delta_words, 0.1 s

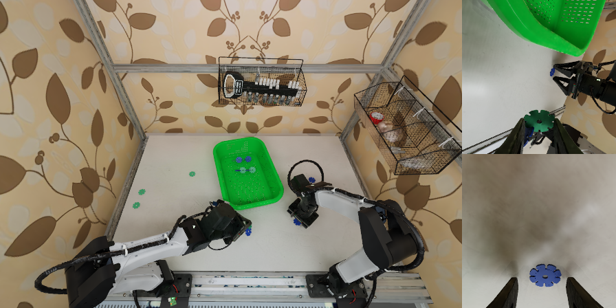R 281 864 351, -1 100 1, 66 2 -75, 50. L 55 758 288, 70 63 34, 53 -78 34, 31. Camera 882, 0 77 64, 100 0 0

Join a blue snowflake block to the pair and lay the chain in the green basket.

R right 1 near 2 tipright 1 open 1 L tipaway 0 close 11
